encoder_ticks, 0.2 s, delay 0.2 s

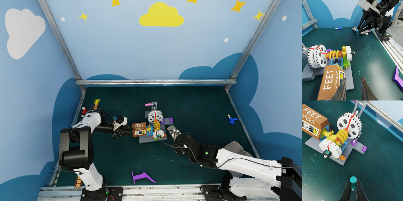R joints 63 69 40 -15 31 3, 243 -74 156, 75 24 -61, 52 -79 32, 9. L joints 5 100 62 -65 72 106, 279 165 165, -1 -96 -28, -100 1 -1, 24. Camera -112 78 906, 63 -3 -78, -2 -100 2
2762,2830,2501,1873,2403,2085,9,2102,3191,2759,1309,2871,3256,24

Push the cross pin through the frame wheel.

2844,2957,2541,2080,2580,2225,0,2102,3191,2759,1309,2871,3256,23
